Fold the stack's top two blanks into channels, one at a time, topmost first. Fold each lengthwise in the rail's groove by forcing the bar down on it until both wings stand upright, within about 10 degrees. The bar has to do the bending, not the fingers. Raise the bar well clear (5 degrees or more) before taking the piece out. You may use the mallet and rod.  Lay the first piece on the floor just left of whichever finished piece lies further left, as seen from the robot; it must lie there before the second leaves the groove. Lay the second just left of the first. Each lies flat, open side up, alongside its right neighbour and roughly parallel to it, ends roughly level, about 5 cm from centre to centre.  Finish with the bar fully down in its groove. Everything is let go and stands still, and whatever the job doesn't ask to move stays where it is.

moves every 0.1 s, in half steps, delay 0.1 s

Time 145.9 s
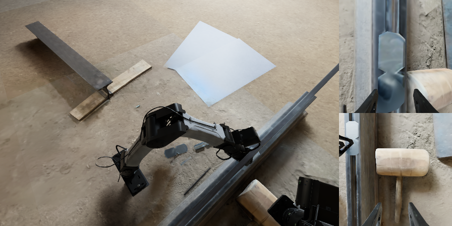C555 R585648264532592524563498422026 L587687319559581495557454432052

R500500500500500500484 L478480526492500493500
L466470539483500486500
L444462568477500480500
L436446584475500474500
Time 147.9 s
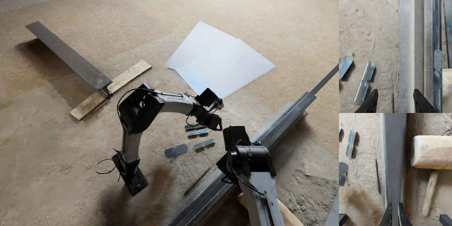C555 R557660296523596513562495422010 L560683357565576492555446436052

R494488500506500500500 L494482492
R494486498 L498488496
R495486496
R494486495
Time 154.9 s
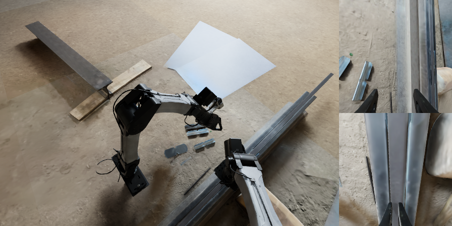C555 R560690299508600505562499422010 L560681356567574491553444436052

R514472499515500473500
R518474507523500467500
R515474523529498469500
R516474530530498471500
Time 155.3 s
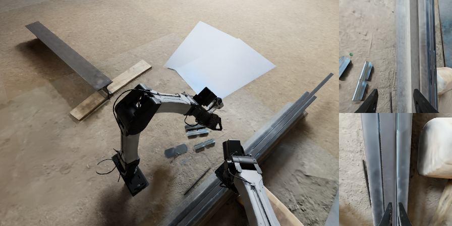C555 R561689296521597508563493422010 L560681356567574491553444436052

R519476533529500475500
R519478530525502480500
R513478527521502484500
R509476526519500487500
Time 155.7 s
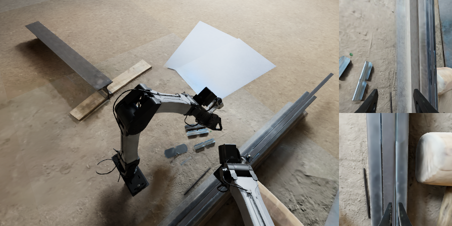C555 R564689297531594516562493422010 L560681356567574491553444436052

R506478521515500492500
R503478518512500495500
R503480515511500496500
R501480514510500498500
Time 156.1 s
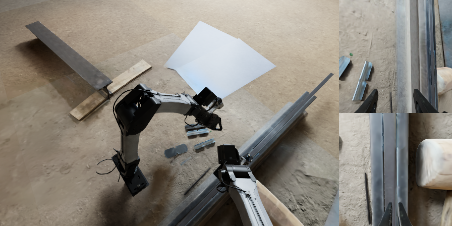C555 R564688299534592519562493422010 L560681356567574491553444436052

R501482511508500499500
R499488507
R499496504
hold
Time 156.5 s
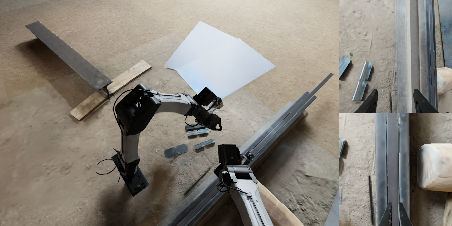C555 R564686300535591522562496422010 L560681356567574491553444436052

hold
R498518499499500502522
R500532497499500502522
R498540496497500500512
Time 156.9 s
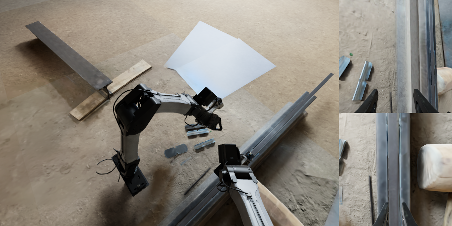C555 R564687300535591523562496422032 L559681356567574491553444436052

R498544496
R499534502
R500532500
R498534499
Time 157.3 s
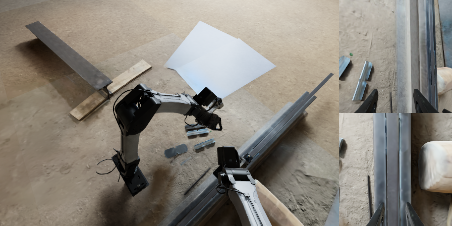C555 R564689300535591524562497422032 L559681356567574491553444436052

R500538497
R500544494
R499548492
R499556489494500500500
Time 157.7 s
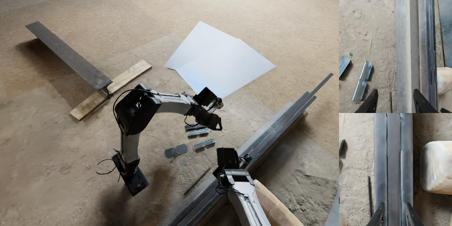C555 R564691300535591524562497422032 L559681356567574491553444436052

R499558489494500500500
R499552492
R499552492493500502500
R499552489490500502500
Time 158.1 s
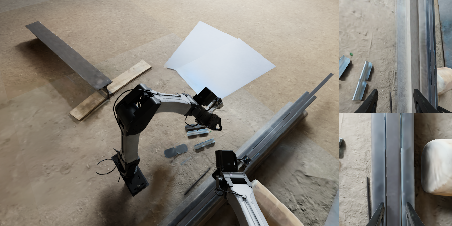C555 R564693300536589526562498422032 L559681356567574491553444436052

R499552486490500505500
R499552483488500505500
R499552483488500505500
R497552482486500507500
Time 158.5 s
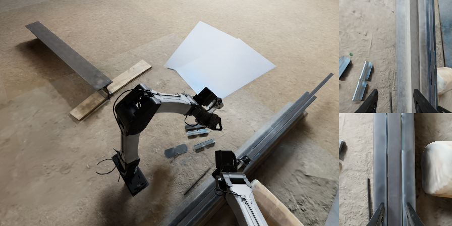C555 R564693301537589527562498422032 L559681356567574491553444436052

R497552482486500507500
R497552482486500507500
R497552482486500507500
R497552482486500507495
R497552482486500507495
R497552482486500507495
R496552483488500508495
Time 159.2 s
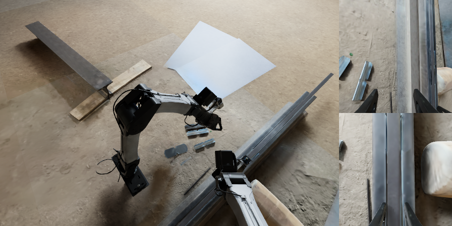C555 R565693300537589527562498421027 L559681356567574491553444436052

R496550483488500508495
R494550482488498508495
R493550484488498508495
R492550482486498507495
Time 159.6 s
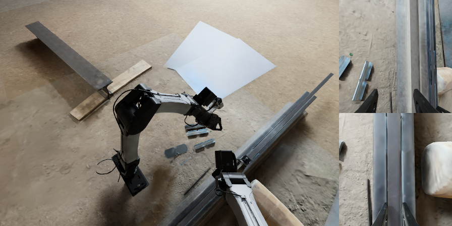C555 R564693301537589528562498422020 L559681356567574491553444436052

R493550481486498507495
R496548480486500507495
R496548480486500507495
R496548480486500507508
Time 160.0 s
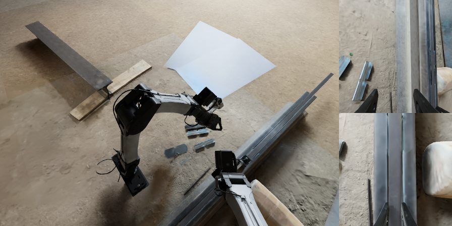C555 R564693301537589528562499422019 L559681356567574491553444436052

R493548481486498507500
R493548481486498507500
R493548481486498507500
R493548481486498507500
R493548481486498507500
R493548481486498507500
R493548481485498505500
R493546484486498507490
R492546485488500508490
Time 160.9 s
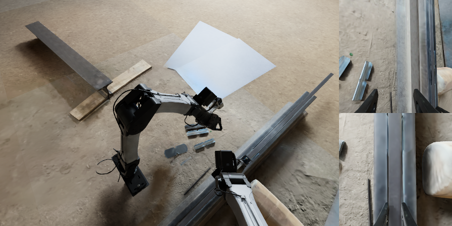C555 R564693301537589528562499422019 L559681356567574491553444436052

R493538486488500508490
R492530488486498507490
R492520491486498507490
R492512493488498508490
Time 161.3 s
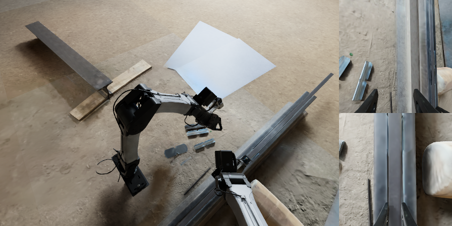C555 R564693301537589527562498422019 L559681356567574491553444436052

R492502493489500506490
R494492495490500505490
R494486495493500502490
R495478496
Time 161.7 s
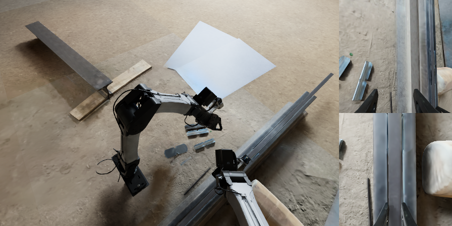C555 R564693301536590525562497422019 L559681356567574491553444436052

R495470496497500500490
R495462496498500499490
R495462496
R495464496
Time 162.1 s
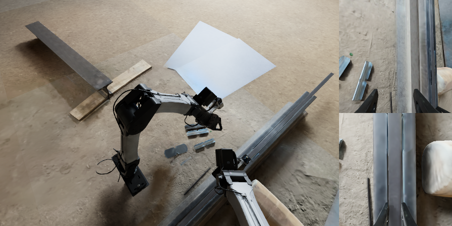C555 R564693301536590525562497422019 L559681356567574491553444436052

R495466496
R495466496
R495466496
R495468496
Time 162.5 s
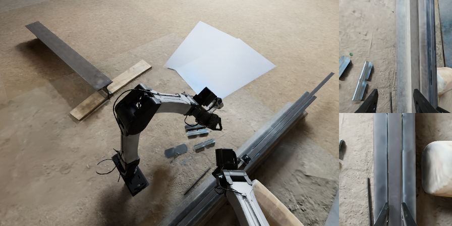C555 R564692301536590525562497421019 L559681356567574491553444436052

R495472496
R495478496
R495486496
R497490497
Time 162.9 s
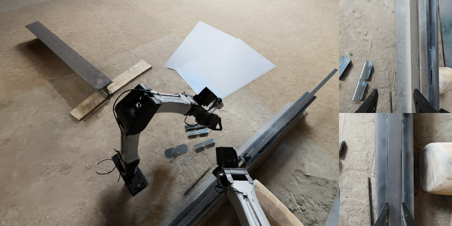C555 R564690301536590524562496421019 L559681356567574491553444436052

R497494497
R497496497
R497500497
R497502497
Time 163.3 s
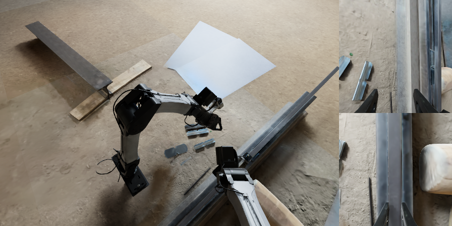C555 R564689301537590525562496421019 L559681356567574491553444436052

R497500497500498500521
R497498497500498500521
R498508499502498501516
R508524509
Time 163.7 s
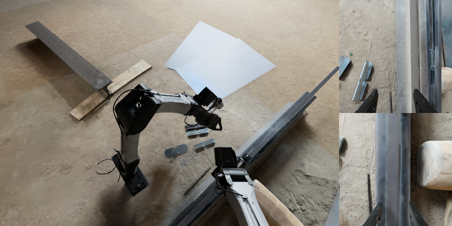C555 R562686299536590524563495423039 L559681356567574491553444436052

R514538512
R514546512
R514540517
R514536517
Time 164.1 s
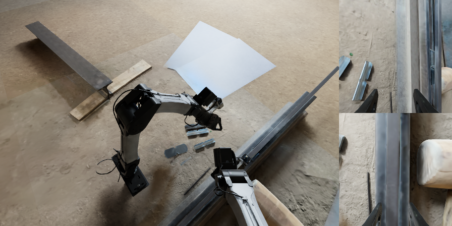C555 R562687298536590523563494423039 L559681356567574491553444436052

R514534517
R514536517
R514536515
R514536515
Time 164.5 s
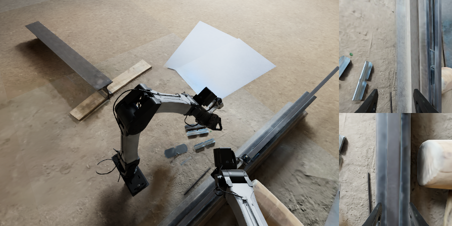C555 R562687298536590524563495423039 L559681356567574491553444436052

R511532515
R508526515
R508522512
R506514505
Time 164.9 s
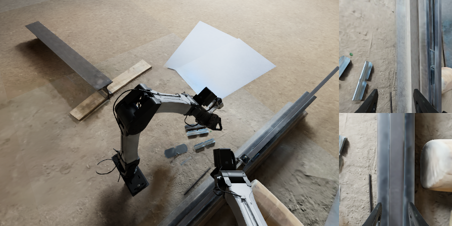C555 R562691300536590525563497422039 L559681356567574491553444436052

R503504503
hold
hold
hold
